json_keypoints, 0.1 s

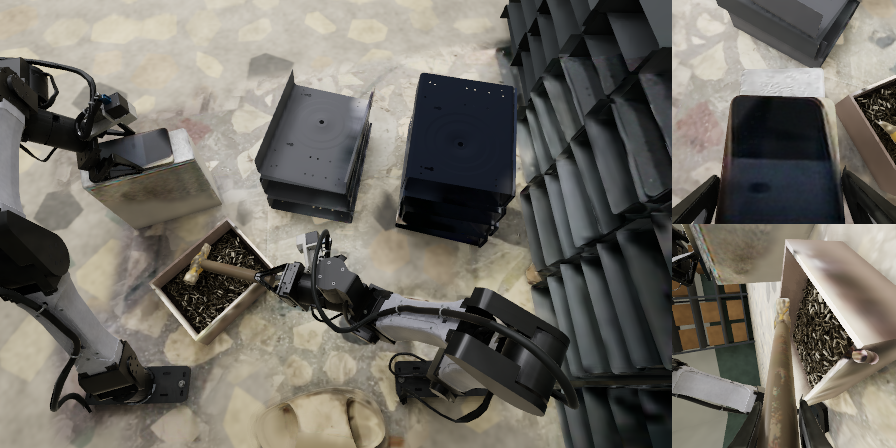R 182 49 139, 29 91 -30, -11 -28 -95, 25. L 423 307 229, 21 -60 -78, -94 -34 1, 89. Camera -27 -81 875, 40 -2 -91, -2 -100 1
{"right": {"points": [146.7, -60.4, 175.4, 184.1, 54.8, 160.4, 179.2, 42.3, 118.0]}, "left": {"points": [398.1, 378.1, 321.9, 371.6, 288.1, 229.4, 474.1, 325.0, 228.2]}}

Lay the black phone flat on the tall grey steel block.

{"right": {"points": [144.2, -59.6, 174.8, 176.2, 53.6, 148.9, 174.0, 48.1, 129.8]}, "left": {"points": [401.9, 379.1, 316.0, 393.8, 292.8, 226.3, 457.9, 315.8, 224.2]}}
